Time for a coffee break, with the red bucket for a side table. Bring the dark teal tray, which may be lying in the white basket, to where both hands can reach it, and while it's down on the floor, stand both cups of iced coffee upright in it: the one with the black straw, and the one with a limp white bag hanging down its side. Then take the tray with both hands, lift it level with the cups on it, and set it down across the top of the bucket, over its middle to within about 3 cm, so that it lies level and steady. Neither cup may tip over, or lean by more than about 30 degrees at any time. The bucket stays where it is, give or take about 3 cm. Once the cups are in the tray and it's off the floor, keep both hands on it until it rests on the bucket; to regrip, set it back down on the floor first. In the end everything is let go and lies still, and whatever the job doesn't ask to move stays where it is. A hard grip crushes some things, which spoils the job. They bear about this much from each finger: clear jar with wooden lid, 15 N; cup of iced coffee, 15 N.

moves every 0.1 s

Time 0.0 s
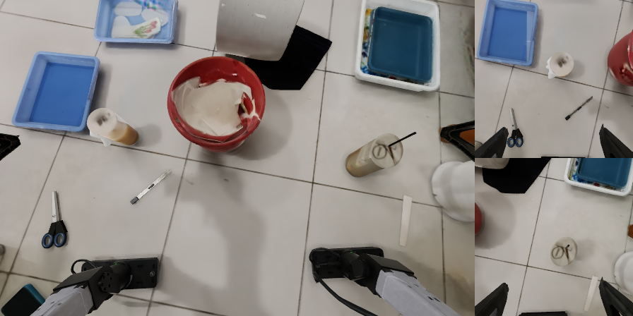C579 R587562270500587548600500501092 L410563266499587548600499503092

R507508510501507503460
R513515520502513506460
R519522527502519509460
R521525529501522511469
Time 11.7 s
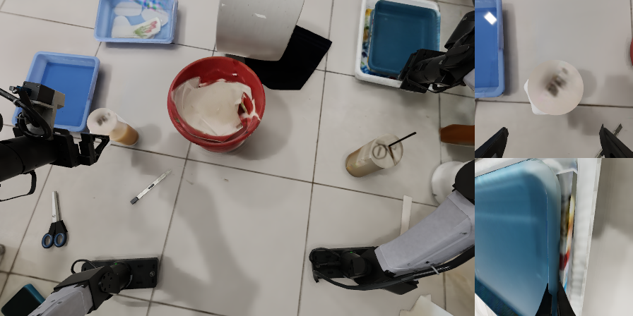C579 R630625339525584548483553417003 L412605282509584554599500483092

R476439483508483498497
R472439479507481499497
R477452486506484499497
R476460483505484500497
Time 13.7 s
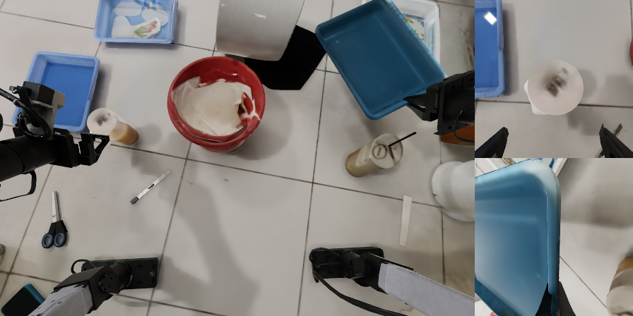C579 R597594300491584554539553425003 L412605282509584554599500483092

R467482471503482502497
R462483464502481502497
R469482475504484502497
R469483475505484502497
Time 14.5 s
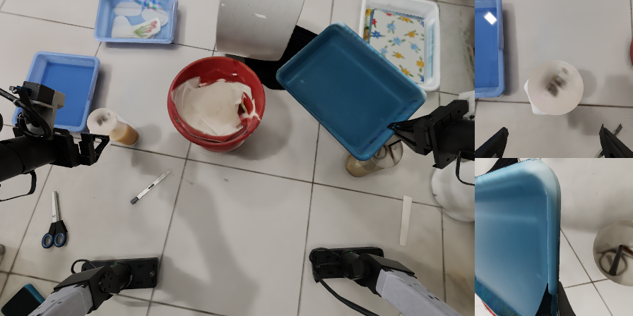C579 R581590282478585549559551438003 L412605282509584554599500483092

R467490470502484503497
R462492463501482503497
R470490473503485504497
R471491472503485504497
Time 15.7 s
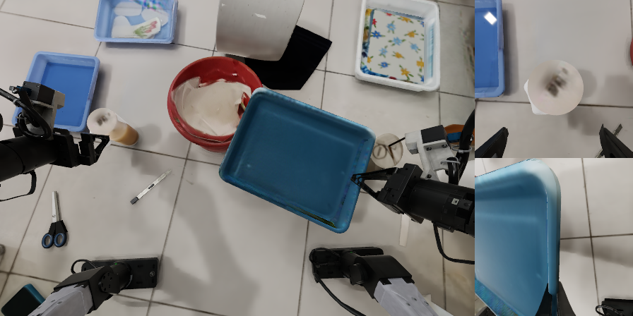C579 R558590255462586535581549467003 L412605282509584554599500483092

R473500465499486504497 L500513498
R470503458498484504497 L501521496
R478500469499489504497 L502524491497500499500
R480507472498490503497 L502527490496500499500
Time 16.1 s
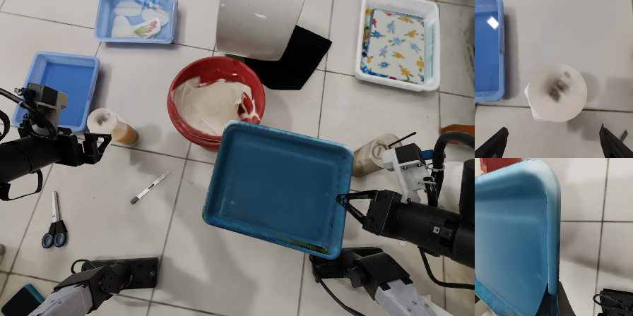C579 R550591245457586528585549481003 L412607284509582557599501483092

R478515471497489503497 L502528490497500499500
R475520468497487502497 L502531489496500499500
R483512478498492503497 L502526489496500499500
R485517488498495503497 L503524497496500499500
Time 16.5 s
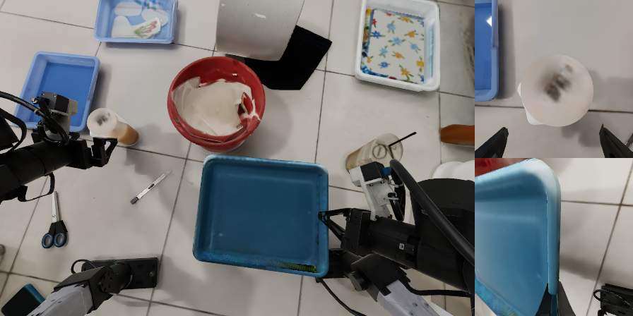C579 R543598237453586520587549492003 L412612283509582557599501483092

R484525496499495502497 L504523504497500499500
R482535495497493502497 L505527508496500499500
R488526494496496501497 L504523502496499499500
R490527497496497501497 L504519504496498499500
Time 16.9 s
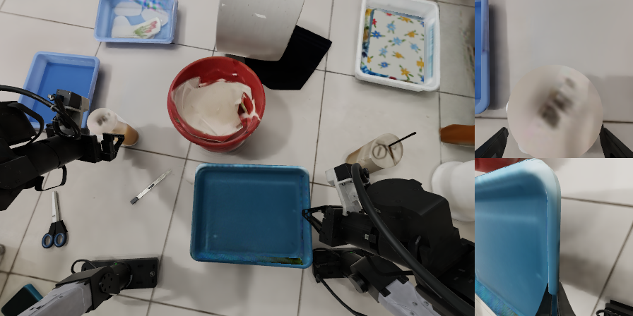C579 R539608238452586518587549497003 L413617288509582556598501482092

R487529502498497502497 L504515508497498499500
R486537504497496501497 L504515513497498499500
R491528499496497500497 L502508512
R492527500496497501497 L500502511
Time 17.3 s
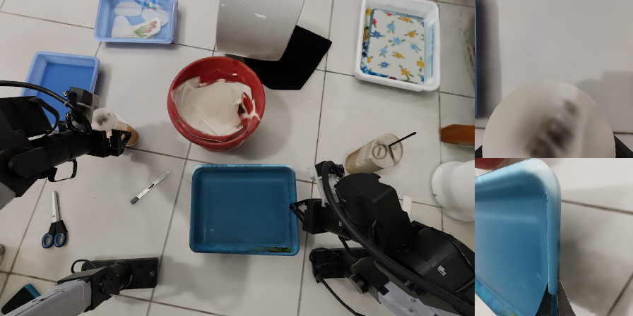C579 R535619240452586516587549500003 L415622291509584554598500482092

R491528503498497502497 L500501510
R491532502497497501497 L501501510
R493529498496496501497 L501502508
R493523498496496501497 L500501505
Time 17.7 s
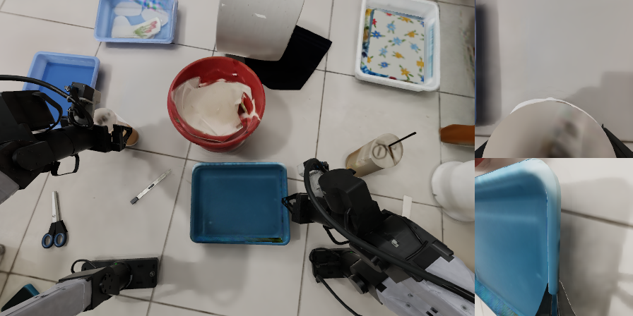C579 R533629243452586516587549500003 L415622294509584554598500483092

R494518497497496502497 L500501503
R495514496497497502497 L500501502
R496511495497497502497 L500501502
R496509495498497502497 L500500502
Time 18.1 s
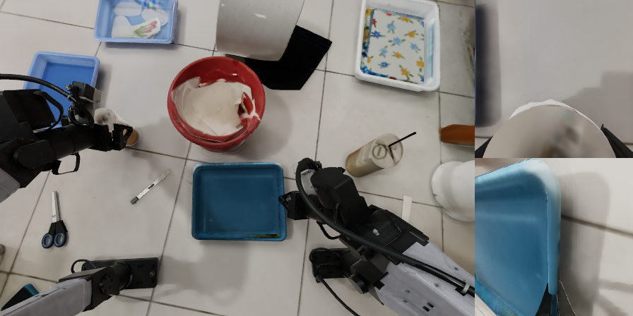C579 R532634244453587515588548500003 L415622294509584554599500483092

R496508495498497503497
R496508495498497503497
R495508495497497502497 L500501501
R496507494497497502497
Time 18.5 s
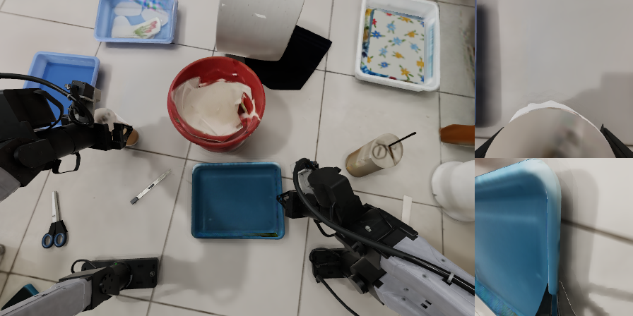C579 R531637245451586515587549501003 L415622295509584554599500484092

R498506494497497501497 L500500501500500500486
R499504493497498501497 L500500501500500500486
R499503493498498501497 L500500501500501500493
R500502494498498501497
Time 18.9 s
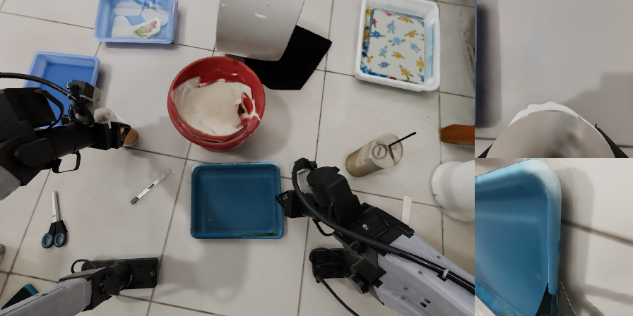C579 R531637245451586515587550501003 L415622295509584554599500484078

R500502494498498501497
R500502494498498500497
R500502494498498500497
R499501495
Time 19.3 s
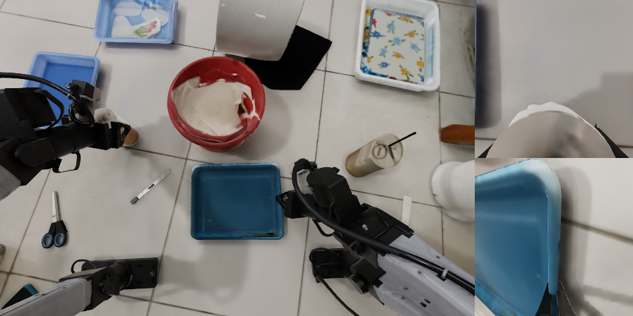C579 R531638244451586514587550501003 L415622295509584554599500484078

R499501496
R499500497
hold
hold
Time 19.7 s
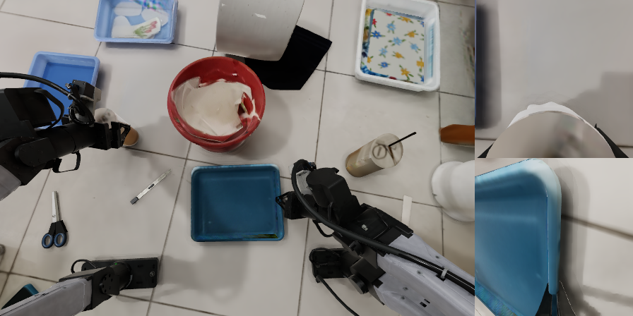C579 R531638243450586513587550502003 L415622295509584554599500484078

hold
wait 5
L500500499500499500495
L500500499500499500495
L499500499500499500495
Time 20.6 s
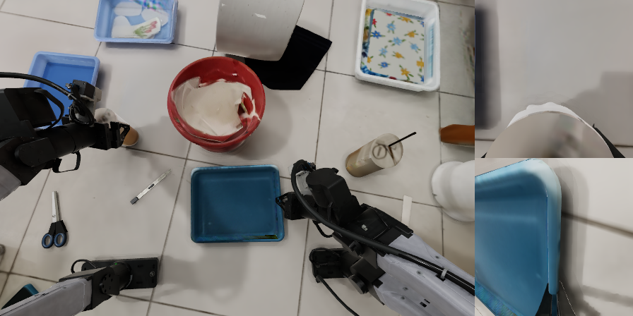C579 R531638243450586512587550502003 L415622295509583554599500483073

L499500499500499500495
L499500499500499500495
L500500499500500500495
L500500499500500500495
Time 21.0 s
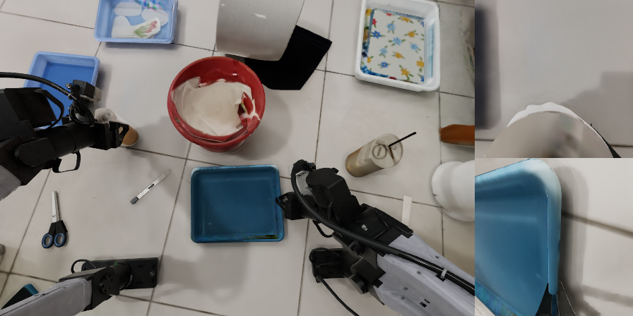C579 R531638243450586512587550502003 L415622295509583554599500483068

L500500499500500500495
L500500499500500500495
L500500499500500500495
L500500499500500500508
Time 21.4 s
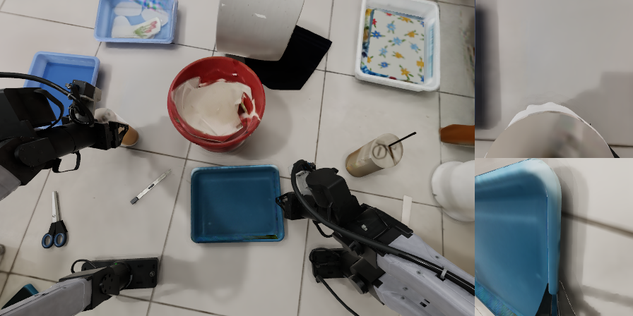C579 R531638243450586512587550502003 L415622295509583554599500483067

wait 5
L500498499
L500496499
L500489500
L500482500
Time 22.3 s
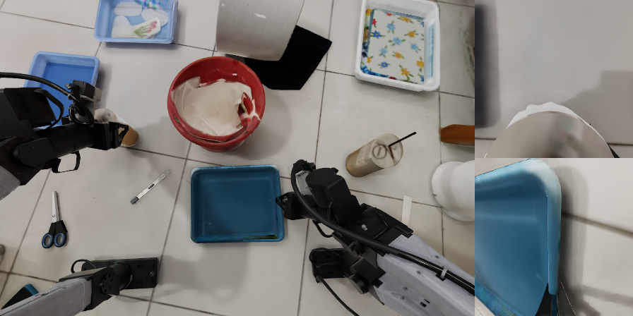C579 R531638243450586512587550502003 L415622294510584553599499483067

L499471501
L499460505503500501500
L498461510506500501500
L498464515509500502500
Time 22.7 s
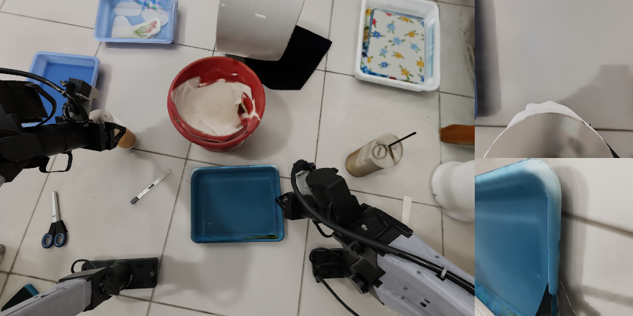C579 R531638243450586512587550502003 L416618292510587549599498483067

L498473512508500501500
L498479509506500501500
L498480509506500501500
L499480509506500501500
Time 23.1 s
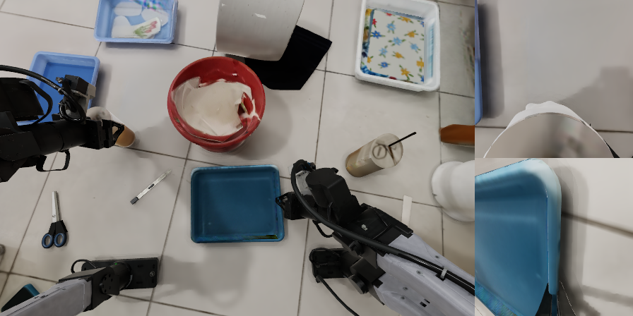C579 R531638243450586512587550502003 L415617293510586550599498483067

L499481508506500501500
L499486505504500501500
L499494503
hold
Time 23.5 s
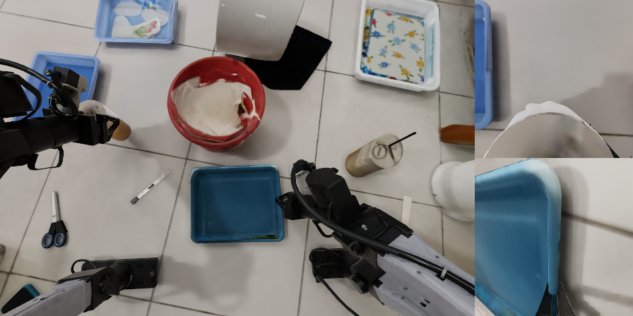C579 R531638243450586512587550502003 L415612295509584554599500483067

hold
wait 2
R500500500500500501514 L507500495
R500499499500500500513 L514497491
R502496499500500500521 L521495486
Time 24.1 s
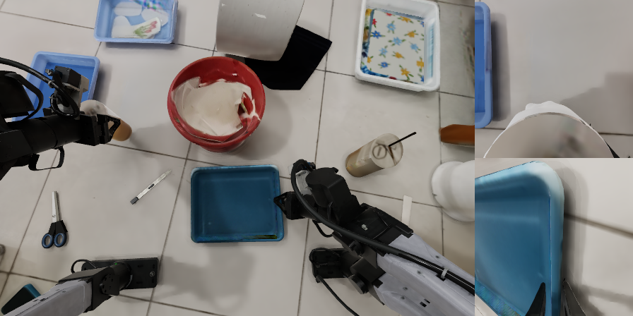C579 R531638243450586512587550502019 L417610295509583555598501483067

R504494499500500500512 L525495482
R507491500500500500515 L528500476
R509488501501500501509 L531504472497498499500
R512481503502500502506 L532505471496497499500
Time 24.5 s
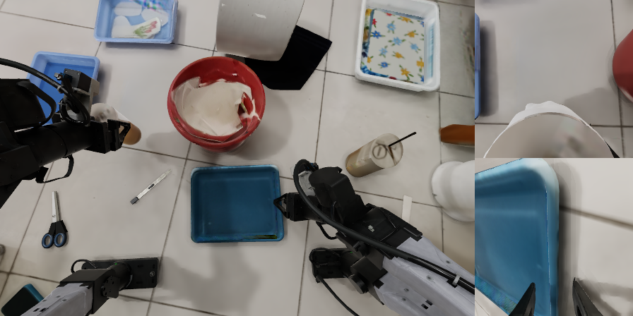C579 R533636242452587510588548500036 L427606289510582556598501480067

R515476504503500502500 L531504471496497499500
R516473507507502499540 L530504472497496499500
R517474510512504496540 L529505472497495500500
R521480512516508492532 L529507472496495500500
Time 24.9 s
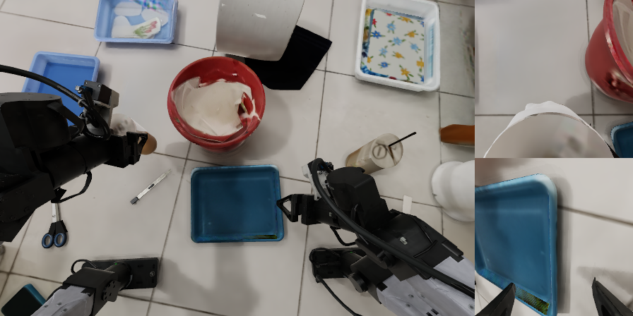C579 R537627242453587515588548501081 L440603282513582556598500479067

R528486515518512488515 L528508472496495501500
R532491514518515485506 L527510473497495501500
R534495512517516484500 L526510473497494501500
R537498511516517483500 L525512473497494501500
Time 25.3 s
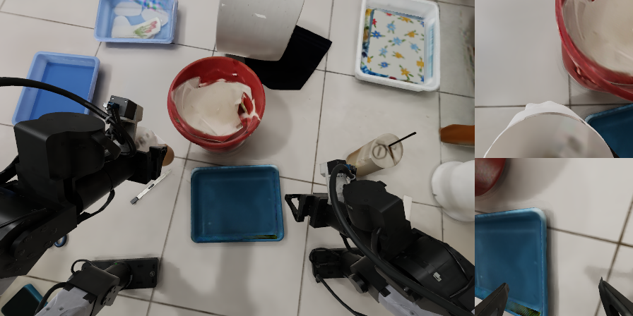C579 R544621247465586538593538500091 L453602274514582555597499477067

R540500510516518482500 L524513474497493502500
R541503509516519482500 L524514474498493502500
R542503509516519481500 L523515475498493502500
R543503509516520481500 L522517476498493503500
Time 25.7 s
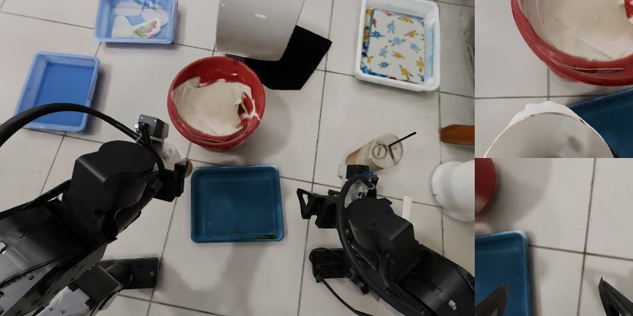C579 R552618250483581556597525493091 L465602266515582555597498477067

R544501509516520481500 L522519477498493503500
R544500509517520482500 L522521478498493504500
R544499509518520482500 L522524479498493504500
R544498508518520481500 L522524481499493504500
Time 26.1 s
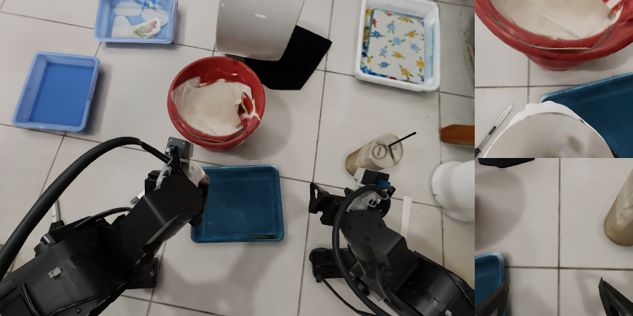C579 R561616252504572569598512482091 L475605257515583554597497477067

R544496508519520482500 L522523483500493504500
R545492509519519483500 L521524485500493504500
R546490509519518483500 L521524487501493503500
R547490509513513487500 L516522493502494502500
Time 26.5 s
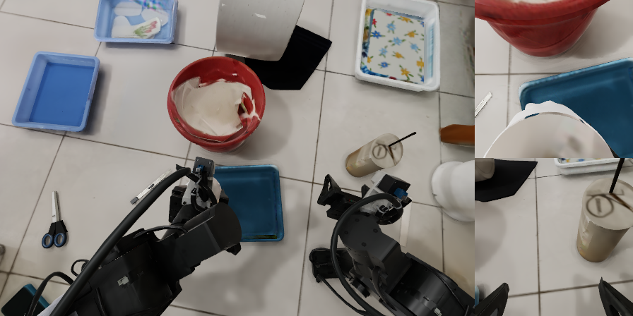C579 R571613256523556580595506468091 L484612250513585552598499478067

R548493507506509489500 L510520498503494502500
R541497504501504490500 L503519500503495503500
R522506501496498491500 L498517500502496504500
R513512500494495493500 L495519500502496505500
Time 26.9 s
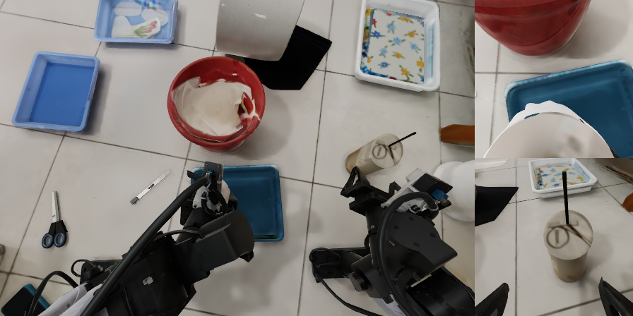C579 R583607258533548581592504460091 L488613250514583553598496481067

R511511500494496495500 L493521500501497506500
R512510500496497496500 L491523500501497506500
R510509501496497497500 L489524499501498507500
R509509501497497498500 L489523499500498507500
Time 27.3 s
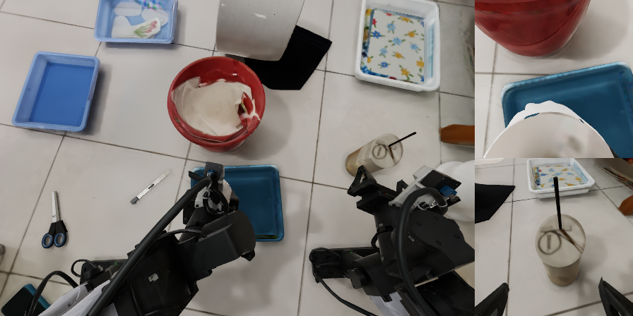C579 R587607259534549580592501461091 L489615250515583554598495482066

R508510501497497498500 L489523499500498507500
R507508501498498499500 L490523498500498507500
R507508500497498499500 L489523498500498507500
R505509500498498499500 L489522498500498507500
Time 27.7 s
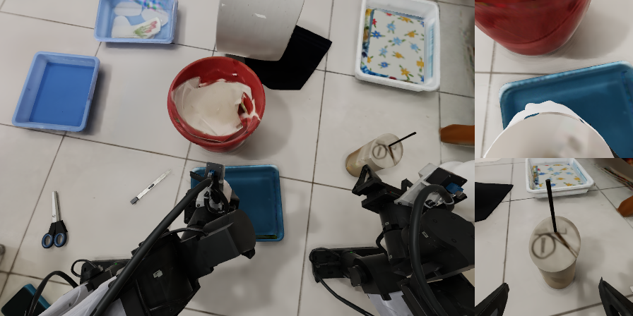C579 R589606259533550580592501462091 L489616250514583554598495482066

R503508500 L489520498500498507500
R501508499 L489519498500498507500
R502509498 L489518498501499507500
R503508498 L489518498501499507500
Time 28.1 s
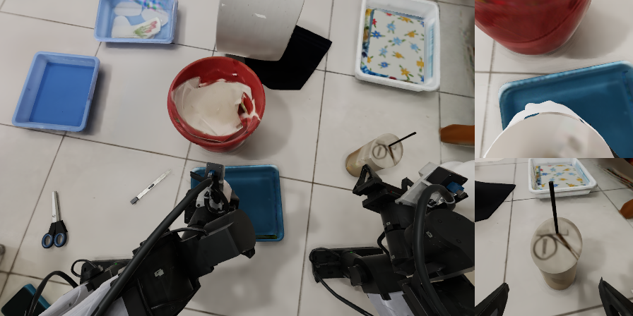C579 R589606260531550581593501464091 L489617250514583554598495482066

R503509498 L489518498500499507500
R503509498 L491514499500499506500
R502506499 L494507500501499504500
R501503499 L497502500
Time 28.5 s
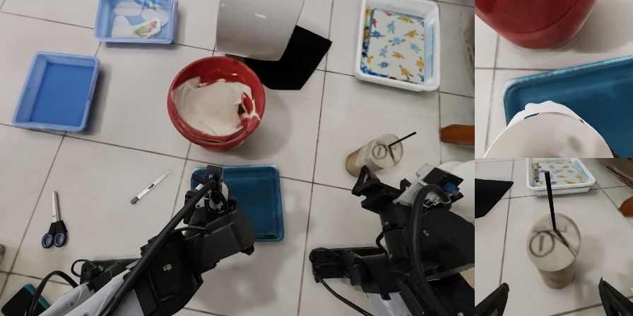C579 R589608259532551580593500463091 L487621250509583554598501483066

hold
hold
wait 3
L500502500
L500504500
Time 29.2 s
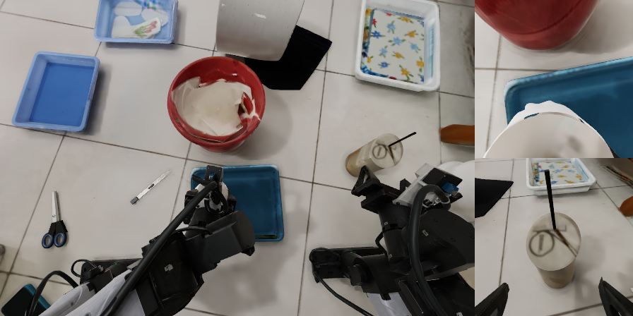C579 R589608259532551580593500463091 L486621250508583555599502483066

L500503500
hold
L500502500499500500526
L500502500499500500526
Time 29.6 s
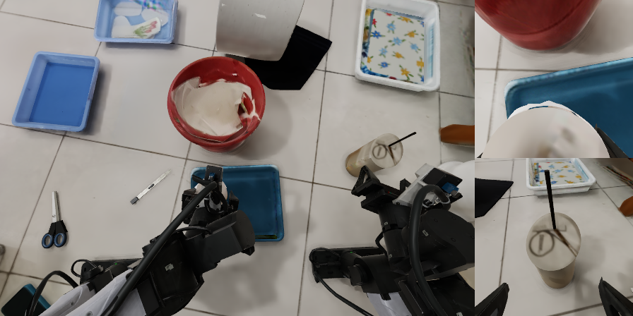C579 R589608259532551580593500463091 L486621250508583556599502483085

L501502499499500499513
L500502499
L500503499
L499503498
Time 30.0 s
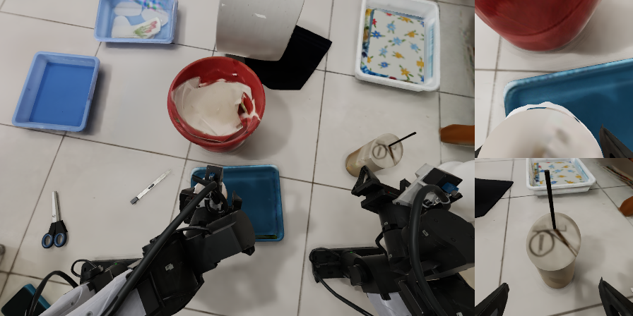C579 R589608259532551580593500463091 L487621250508583556599501483091

L498502491
L497500484
L496495474
L495488469
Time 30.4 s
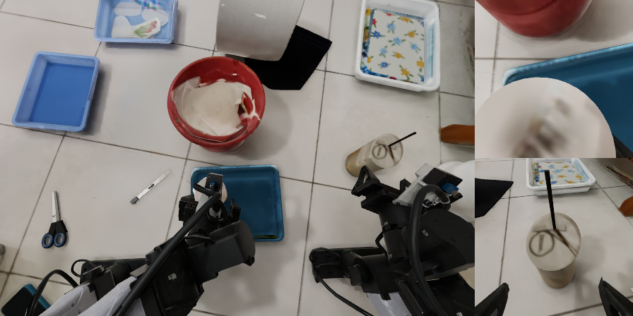C579 R589608259532551580593500463091 L485623244507584553598504482091

L495476470502499497500
L496470473502498496500
L493467477502497493495
L493465481501496489495
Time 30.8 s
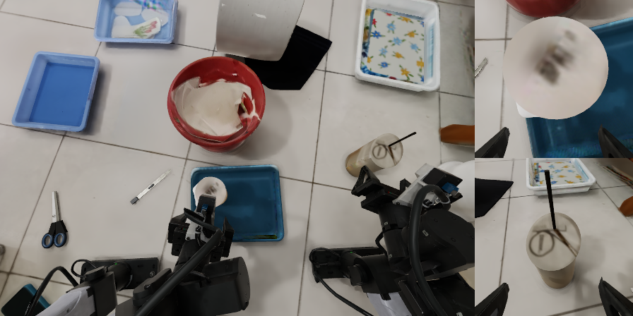C579 R589608259532551580593500463091 L481618233506585552598505481088

R502512503 L490473488498495483495
R504524506 L486486493495495479495
R507532513 L480502494491496479495
R507533519496499500500 L477510494489497480495
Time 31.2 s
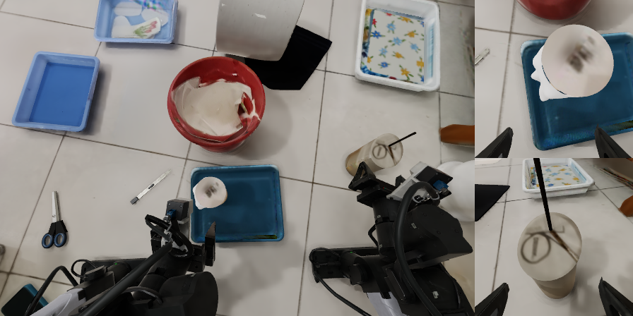C579 R592614263535547581592501460091 L476614232521584550598483488081

R507529524494497500500 L480512498488499481495
R507525525494496500500 L483512501488501481495
R505518522495496501500 L488512505488503481495
R502514518495495501500 L492512506488505480495
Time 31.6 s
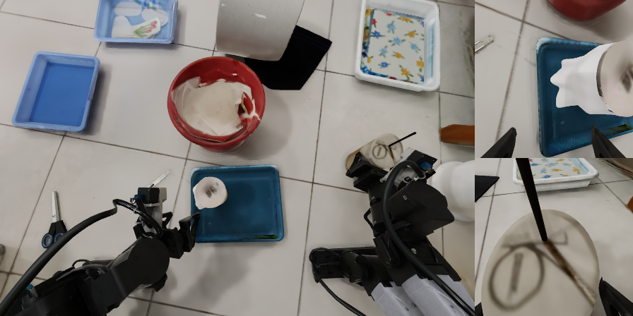C579 R596622270536551578591499459091 L467618236535582545592461500074

R499505513498496501500 L497512507488507480495
R498498512500496501500 L501511504489508481495
R498493511502497501500 L505507500492510484495
R498492510502497501495 L508507496494510488495
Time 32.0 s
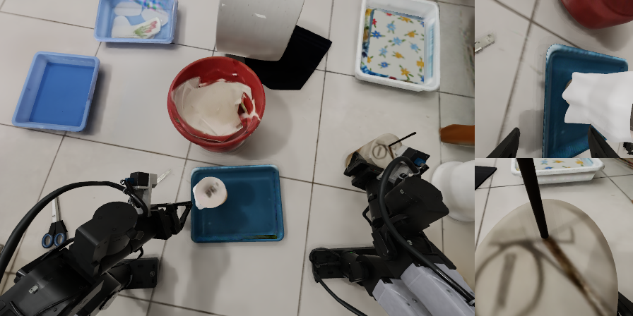C579 R596624271535553577592498461090 L465623241548579538584446506067

R498491509502498501495 L508507495496509491495
R499490509502498501500 L506507495497507494495
R499490509502498501500 L504506497498506495495
R499490510502498501500 L504505499499505495495
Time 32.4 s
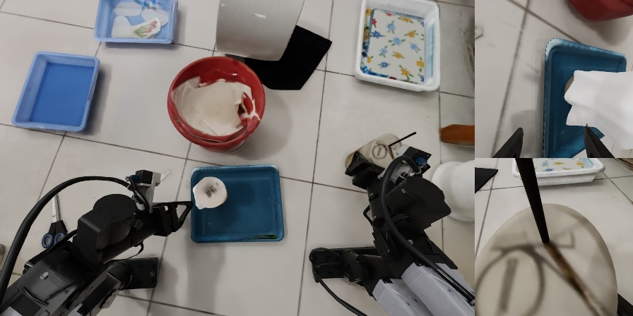C579 R596623272534552578592498461087 L465626241553578534581442506059

R498493508 L503506499499504495495
R499497504 L502506498498504496495
R499499501 L502504498499504497495
L503500498500504497495
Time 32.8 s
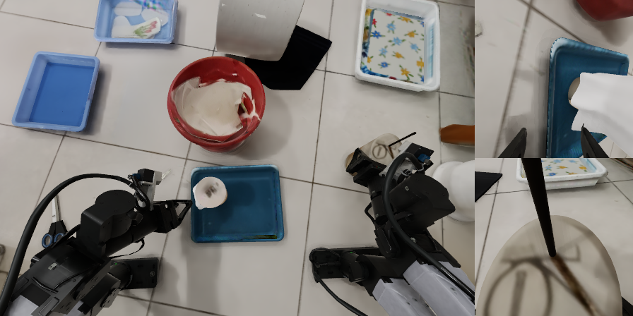C579 R596622274532552579593499462087 L465628242555577532580440506052

L504498498500504497495
L503498498501503498495
L503497498501503498495
L503497498501503498495
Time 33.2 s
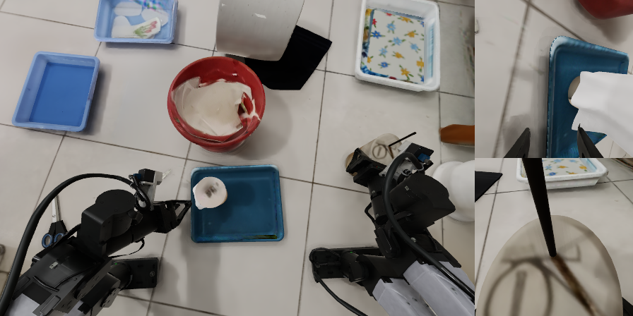C579 R596622274532552579593499462087 L465628241556577531580440506045

L503497499501503498495
L502497500501502499495
L501498500501501499495
L500498500501500499495
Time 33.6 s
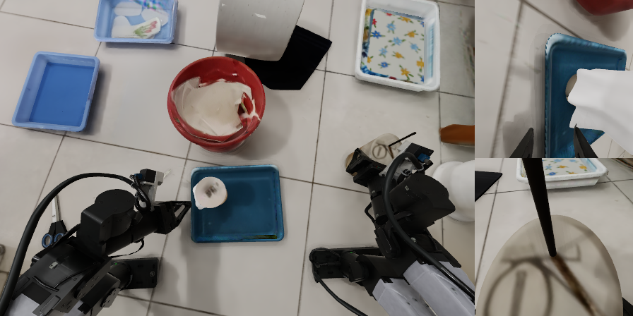C579 R596622274532552579593499462087 L466628241558576531579439504037

L500499501500500500495
L500500500500500500495
hold
hold
